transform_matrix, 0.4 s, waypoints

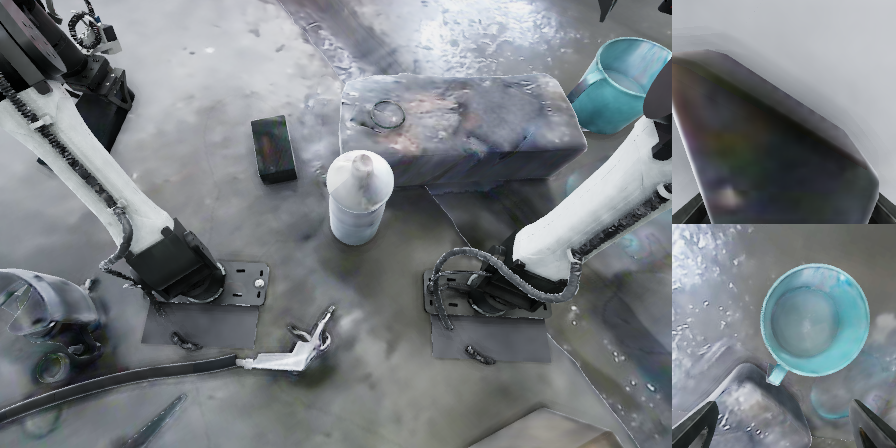R 362 -410 200, 18 -27 -94, -59 -80 12, 94. L 355 496 15, -2 -2 -100, -19 -98 3, 87. Camera -78 4 547, 33 3 -94, 4 -100 -1
right matrix: 0.785 -0.591 0.184 0.362 -0.537 -0.798 -0.273 -0.410 0.308 0.116 -0.944 0.200; gripper: 0.094
left matrix: 0.983 -0.185 -0.019 0.355 -0.186 -0.982 -0.022 0.496 -0.014 0.026 -1.000 0.015; gripper: 0.087

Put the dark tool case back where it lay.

right matrix: 0.785 -0.591 0.183 0.362 -0.537 -0.798 -0.274 -0.410 0.308 0.117 -0.944 0.200
left matrix: 0.984 -0.180 -0.009 0.357 -0.180 -0.984 -0.012 0.497 -0.007 0.013 -1.000 0.020; gripper: 0.063
